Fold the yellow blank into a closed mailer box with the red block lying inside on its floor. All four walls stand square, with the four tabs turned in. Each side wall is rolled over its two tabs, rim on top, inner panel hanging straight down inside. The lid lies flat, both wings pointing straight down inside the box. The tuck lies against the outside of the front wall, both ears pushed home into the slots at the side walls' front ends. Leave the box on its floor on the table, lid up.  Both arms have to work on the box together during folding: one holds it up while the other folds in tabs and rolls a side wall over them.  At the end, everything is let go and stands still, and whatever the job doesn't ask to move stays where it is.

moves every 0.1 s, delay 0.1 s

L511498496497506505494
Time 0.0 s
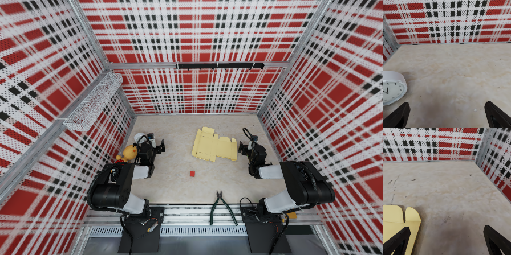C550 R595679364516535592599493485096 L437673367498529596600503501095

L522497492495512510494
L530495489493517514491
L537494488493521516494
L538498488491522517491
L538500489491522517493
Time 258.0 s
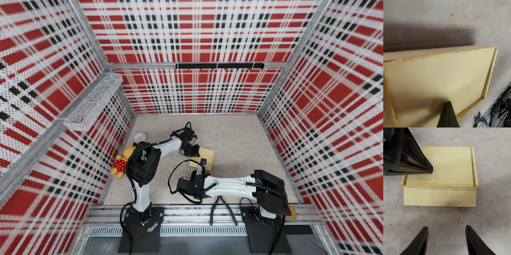C550 R514682315514570570598501479050 L511689344559580497579441482000

R502503499
R502502500
R502502500
R502502500
R501502500
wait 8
L499492501501501500500
L498484501
L499478502
L500474503
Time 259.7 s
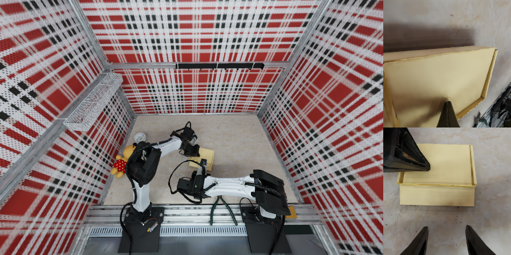C550 R514683314515570570598499479050 L511689345559581497579441482000

L505474511500503501500
L509477518498504503500
R500503505 L515486527497505504500
R500508511501501500500 L516499526494505505500
R500510513 L511506517492504506500
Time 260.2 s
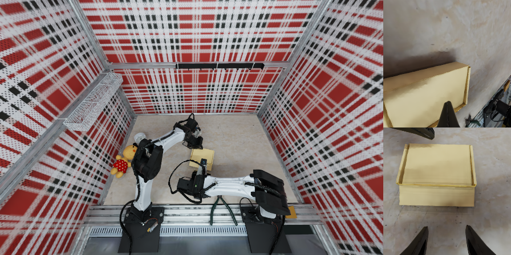C550 R515683315516570570598499479050 L517680355559581497579442479000

R498512515501502500500 L512509514492504506500
R496511515 L512508513494503506500
R494508515502501502500 L511506512496503505500
R493506515503501503500 L507512502496503504500
R493505513503501503500 L504515493496503503500
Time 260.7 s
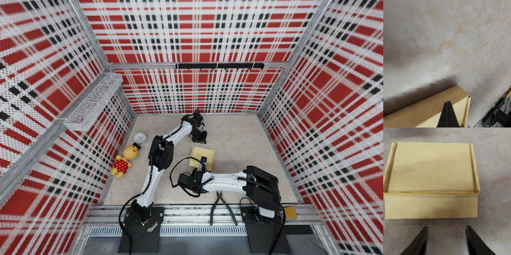C550 R516689320520570568597496475050 L523684367555583493581445480000

R493504513503500502500 L504515490496503502500
R493501510503500502500 L503510491498502501500
R493499507503500502500 L502510492
R493497506503499502500 L502510492
R493496506503499502500 L502508493
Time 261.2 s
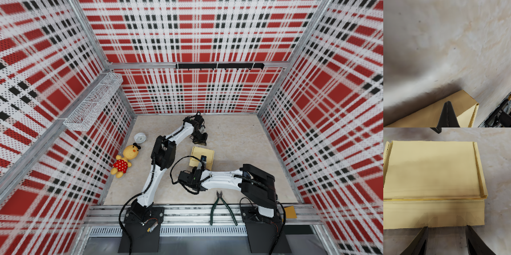C550 R516691323521570568596496474050 L524690366553584490582446481000

R493496507503500503500 L503506493
R494496507503500502500 L503504493
R494496506503500502500 L503502493
R494496505503500502500 L503498493
R493495504503500503500 L503494495
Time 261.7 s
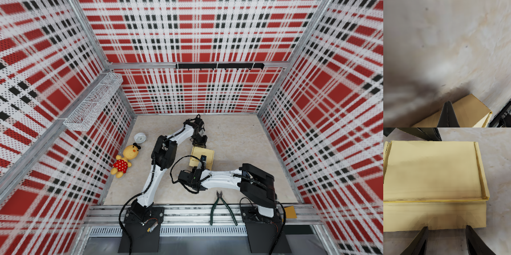C550 R516692324521570568596496474050 L524695364552584489582446482000

R493495504503499503500 L503491496
R493495504503499503500 L503488496
R494495504503500502500 L503488496
R495495504503500502500 L503488495
R495495504503500502500 L503488495
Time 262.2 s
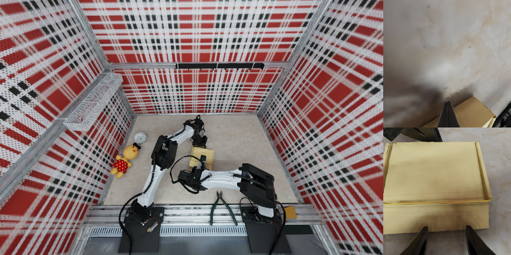C550 R516692324521570568596497474050 L524696364553584489582446482000

R495495504503500502500 L503488495
R495495504503500502500 L502488495
R495495504503500502500 L502488495
R495495504503500502500 L502488496
R496495503 L502487498
R497495503 L502486498
R497495502 L502486497
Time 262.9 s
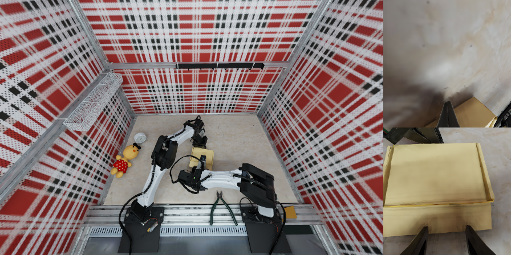C550 R515692324520570569597498474050 L524697364552584489582447482000

R497496502 L502487497
R497496502 L502487497
R497496502 L502487497
R497496502 L502486497
R497496502 L502486497
R498496502 L502487498
R498497501 L502487498
L501488499
L501488499
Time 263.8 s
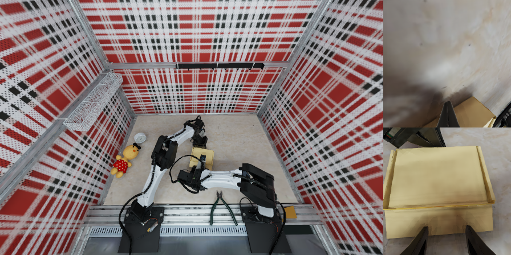C550 R515691325520569570596499474050 L524697363552584489582446481000

L501488499
L501488499
L501488499
R500504499500497500500 L501488499
R500508498500495500500 L501489499
R501508498499496499500 L501491498
R503509497499497499500 L500496498
R502508498 L500500497
R503509497 L500503498
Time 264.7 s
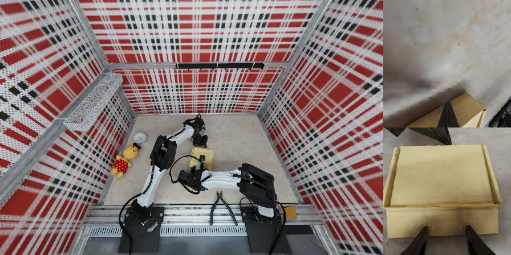C550 R514692325517568571597500476050 L524693364553584491582446480000

R504511497 L500502498
R505513498 L500502498
R505514498 L500502498
R506514498498499497500 L500502498
R506511498498499497500 L500502498
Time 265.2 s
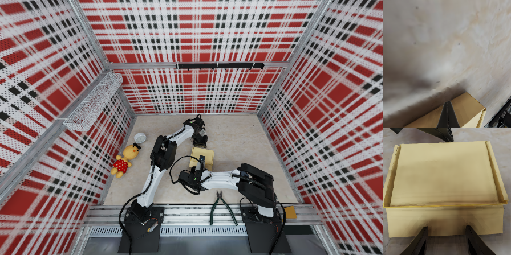C550 R513694325516568571597502477050 L524693364553584490582446480000

R506509497 L500502499
R506508496 L500502499
R506508496 L500502499
R507508497 L500502499
R507508497 L500502499
R507508497 L500502499
R506508496 L500502499
R506508496 L500502499
R506508496 L500502499
R507508497 L500502499
R507508496 L500502499
R506507497 L500502499
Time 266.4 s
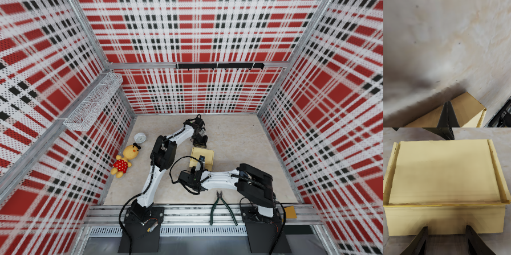C550 R513695325516568571597501477050 L524693363553584490582446480000

R504506497 L500502499
R504506497 L500502499
R504506497 L500502499
R504506497 L500502499
R504506498 L500502499
R504506498
R504506498
R504506497
R504506497
R504505497
R503505498
R503505498
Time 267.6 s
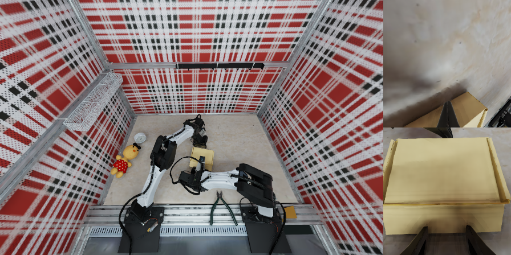C550 R514695325516568571597500478050 L524693363553584490582446480000

R503505499 L500500498
R504505500 L499500496
R504505501 L498500495
R504505503 L500496497
R504505505 L501491499
R505505507 L502488501503500498500
R505504508 L503489501
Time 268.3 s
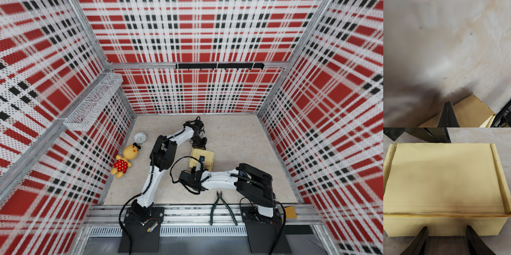C550 R514696326516568571598500478050 L523696361552584488582446482000

R505504508 L502491501
R505504507 L502492501
R505504507 L502492500
R505504507 L501493500
R505504507 L501493499
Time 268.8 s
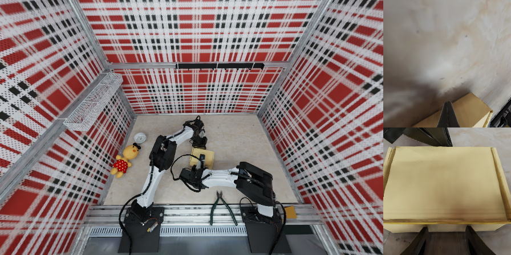C550 R515696329517568572598499479050 L523695361553584489582446481000

R505504506 L500494498
R504504504 L500494497
R504504504 L499495497
R504504503 L499495496
R504504503 L499495496
